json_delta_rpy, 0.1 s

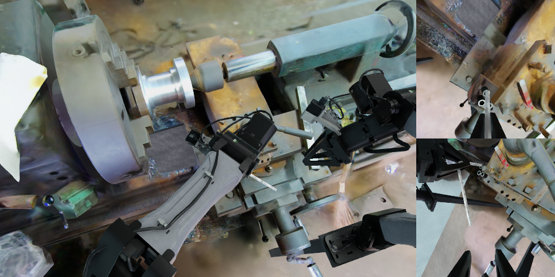R 213 -207 278, 5 70 -71, 51 -63 -59, 29. L 281 -25 221, 33 -5 -94, 62 -74 26, 7. Camera 67 93 893, 39 -12 -91, -30 -95 0

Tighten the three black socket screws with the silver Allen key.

{"left": {"position": {"x": -0.4, "y": 0.9, "z": 0.0}, "rotation": {"roll": 0.6, "pitch": -0.2, "yaw": -5.3}, "grip": 0.00}}
